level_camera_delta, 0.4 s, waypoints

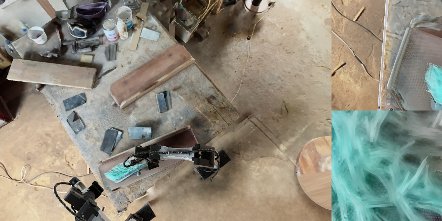R -100 1339 113, -20 98 -5, -34 -2 94, 88. L -381 1184 -52, -25 90 35, 74 -5 67, 82. Camera 1415, 0 96 29, 100 0 0

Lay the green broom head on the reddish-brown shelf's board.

R503503494498499497505 L500500500500500500501
